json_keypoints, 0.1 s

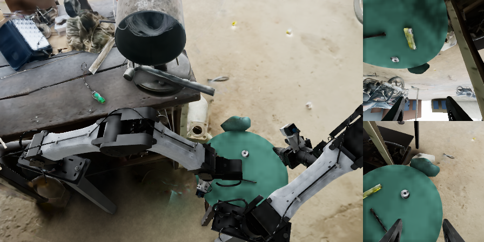R 323 -387 -102, 49 56 -67, 78 -63 5, 56. L 201 -162 -114, 54 -5 -84, 10 99 1, 55. Camera -151 -154 785, 46 14 -88, 30 -95 0
{"right": {"points": [264.4, -453.2, -21.4, 293.3, -362.7, -104.0, 352.6, -410.4, -100.5]}, "left": {"points": [136.0, -156.1, -13.8, 205.0, -125.1, -114.2, 197.2, -199.6, -114.6]}}

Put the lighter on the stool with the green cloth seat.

{"done": true}
